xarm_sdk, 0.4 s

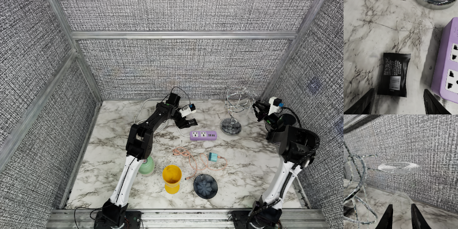R 533 -407 189, 85 51 13, 53 -84 -12, 26. L 518 -25 52, 19 -61 -77, -95 -31 1, 68. Camera -122 64 893, 64 0 -77, 0 -100 0
right.set_servo_cartesian([532.6, -407.1, 188.9, -42.5, -80.2, -105.8])
right.set_gripper_position(236)
left.set_servo_cartesian([518.1, -24.8, 51.6, 179.5, -39.7, -71.7])
left.set_gripper_position(618)

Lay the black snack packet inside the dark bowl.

right.set_servo_cartesian([532.6, -407.1, 188.9, -43.4, -80.1, -105.0])
right.set_gripper_position(230)
left.set_servo_cartesian([523.6, -27.0, 53.8, 180.4, -41.6, -73.5])
left.set_gripper_position(608)
